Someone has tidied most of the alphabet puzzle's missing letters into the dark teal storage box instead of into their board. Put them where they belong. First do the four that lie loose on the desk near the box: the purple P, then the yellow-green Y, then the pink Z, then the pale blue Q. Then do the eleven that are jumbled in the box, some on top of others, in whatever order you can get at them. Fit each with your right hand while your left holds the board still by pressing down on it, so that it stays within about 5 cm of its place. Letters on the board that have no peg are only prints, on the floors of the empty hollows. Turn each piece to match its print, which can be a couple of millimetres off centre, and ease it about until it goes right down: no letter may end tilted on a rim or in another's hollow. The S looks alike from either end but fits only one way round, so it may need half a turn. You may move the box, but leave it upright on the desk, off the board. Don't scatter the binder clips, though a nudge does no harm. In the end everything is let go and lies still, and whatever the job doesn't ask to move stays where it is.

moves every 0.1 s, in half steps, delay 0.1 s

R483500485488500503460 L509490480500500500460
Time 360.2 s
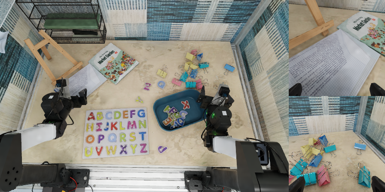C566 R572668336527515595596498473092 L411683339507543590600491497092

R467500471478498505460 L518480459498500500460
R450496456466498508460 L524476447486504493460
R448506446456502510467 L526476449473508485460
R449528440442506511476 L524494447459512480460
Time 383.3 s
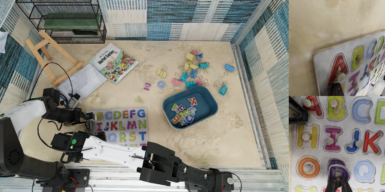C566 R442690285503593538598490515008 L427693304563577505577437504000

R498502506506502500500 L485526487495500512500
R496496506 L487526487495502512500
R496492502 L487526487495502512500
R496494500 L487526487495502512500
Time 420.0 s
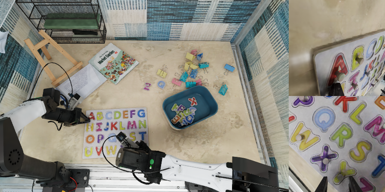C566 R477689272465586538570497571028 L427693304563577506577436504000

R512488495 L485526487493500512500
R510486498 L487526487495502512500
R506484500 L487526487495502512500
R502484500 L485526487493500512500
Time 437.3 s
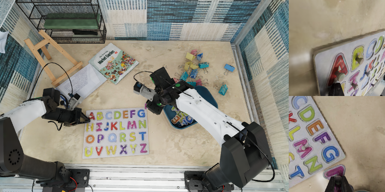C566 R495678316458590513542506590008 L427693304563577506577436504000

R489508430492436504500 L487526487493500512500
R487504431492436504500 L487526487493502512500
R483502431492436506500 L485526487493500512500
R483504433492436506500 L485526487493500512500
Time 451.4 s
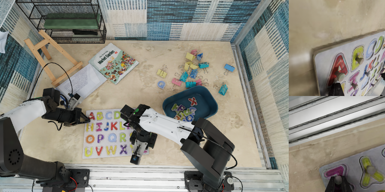C566 R491695268492591459405505530008 L427693304563577506577436504000

R500486502 L485526487493500512500
R500488502 L485526487493500512500
R498492500 L485526487493500512500
R498496500 L485526487495502512500
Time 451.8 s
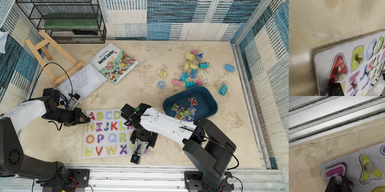C566 R491693269491591459405505530008 L427693304563577506577436504000

L487526487493500512500
L487526487493502512500
L485526487493500512500
R500504502 L485526487493500512500
R500506504 L485526487493500512500
R502508502 L487526487493500512500
R500510502 L485526487493500512500
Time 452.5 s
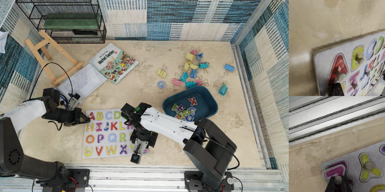C566 R491693269491591459405505530008 L427693304563577506577436504000

R500512500 L485526487493500512500
R500516500 L485526487495500512500
R500516500 L485526487493500512500
R500516500 L485526487493500512500
R500516500 L487526487493502512500
R500516500 L485526487493500512500
R502514500 L485526487493500512500
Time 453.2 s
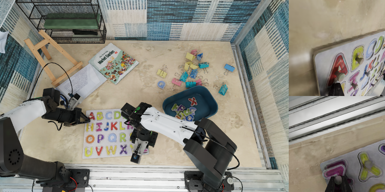C566 R491693270491591459405504530008 L427693304563577506577436504000

R502512498 L485526487493500512500
R502510498 L487526487493502512500
R502508498 L485526487495502512500
R502506498 L485526487493500512500
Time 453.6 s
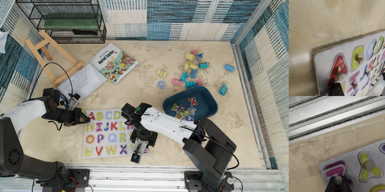C566 R491694270491591459405504530008 L427693304563577506577436504000

L485526487493500512500
L485526487493500512500
L487526487493500512500
L487526487493502512500
R498502494 L485526487493500512500
R494504490 L485526487493500512500
R493504488 L485526487493500512500
R494504492 L485526487493500512500
R494502492 L485526487493500512500
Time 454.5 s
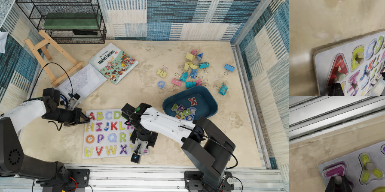C566 R491695269491591459405504530008 L427693304563577506577436504000

R494502494500500500500 L487526487493500512500
R494502494 L487526487493500512500
R496502496 L485526487493500512500
R496502496 L485526487493500512500
R496502496 L485526487493500512500
R496502496 L487526487493500512500
R496502496 L485526487493500512500
L485526487493500512500
L485526487493500512500
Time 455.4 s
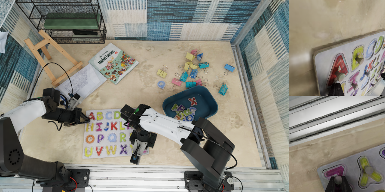C566 R490695268491590458405504530008 L427693304563577506577436504000

L485526487493500512500
L487526487493500512500
L487526487493500512500
L485526487493500512500
L485526487493500512500
L485526487493500512500
R500502500498498504500 L485526487493500512500
R502502500494498506500 L485526487493500512500
R502504500492498508500 L485526487493500512500
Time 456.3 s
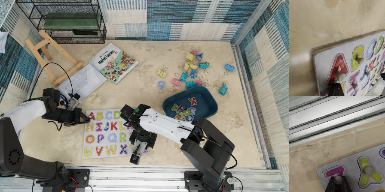C566 R490695268490590458405504531008 L427693304563577506577436504000

R502504500492498510500 L487526487493500512500
R502504500492498510500 L487526487493500512500
R502504502492498510500 L485526487495500512500
R502506502494496508500 L485526487493500512500
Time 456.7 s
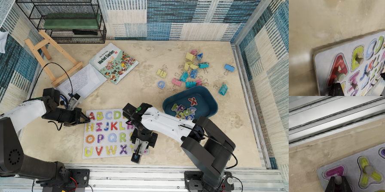C566 R490695268487588455405502531008 L427693304563577506577436504000

R504506502494496508500 L485526487493500512500
R504506502496496506500 L487526487493500512500
R502504502 L485526487493500512500
R502504502 L485526487493500512500
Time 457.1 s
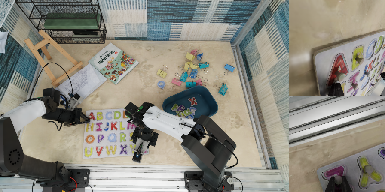C566 R490695268484587453405499531008 L427693304563577506577436504000

R502504502 L485526487493500512500
R502502502 L485526487493500512500
R502502502 L487526487493500512500
R502502502 L487526487493500512500
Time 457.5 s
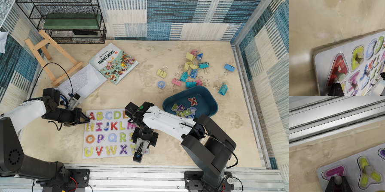C566 R490695268483586453405498530008 L427693304563577506577436504000

L485526487493500512500
L485526487493500512500
L485526487493500512500
L487526487493500512500
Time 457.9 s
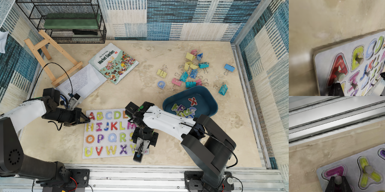C566 R490695268483586452404498529008 L427693304563577506577436504000

L485526487493500512500
L485526487493500512500
L485526487493500512500
L485526487493500512500
R502500500500500498521 L487526487493500512500
R502496500500500500521 L485526487493500512500
R502492500500500500514 L485526487493500512500
R498492504 L485526487493500512500
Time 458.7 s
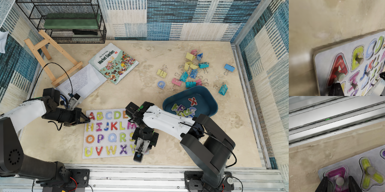C566 R491696268484586451404499529027 L427693304563577506577436504000

R498482504 L485526487493500512500
R498470504 L485526487493500512500
R498450504 L485526487493500512500
R498430504 L485526487493500512500
R498434502 L487526487493502512500
R502444500 L487526487493500512500
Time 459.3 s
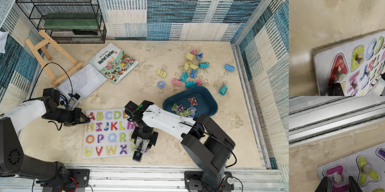C566 R490693269484586451404499529028 L427693304563577506577436504000

R506456496 L485526487493500512500
R504458498 L485526487493500512500
R502458500504500504500 L485526487493500512500
R502458500504500504500 L487526487493500512500
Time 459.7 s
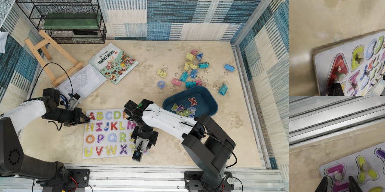C566 R491692268485585450404500529028 L427693304563577506577436504000

R500464502504500504500 L485526487493500512500
R498476502 L485526487493500512500
R500492500 L485526487493500512500
L487526487493502512500
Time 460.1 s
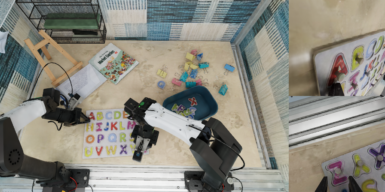C566 R490687269483586452404498529028 L427693304563577506577436504000

R500504500 L485526487493500512500
R500504500 L485526487493500512500
R498504500 L485526487493500512500
R498504500 L487526487493502512500
L487526487493500512500
L485526487493500512500
L485526487493500512500
L485526487493500512500
L485526487493500512500
R500478504500506502500 L485526487493500512500
R500454506500512502500 L485526487493500512500
R510426536500526502500 L487526487493502512500
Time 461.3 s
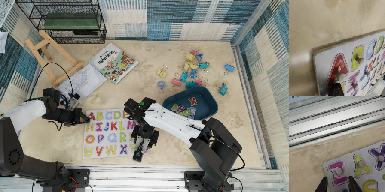C566 R491686269483586452404498530028 L427693304563577506577436504000

R519404561500540502500 L485526487493500512500
R530418581500544502500 L485526487493500512500
R538442578496544498500 L485526487493500512500
R535466566494538498500 L487526487493500512500
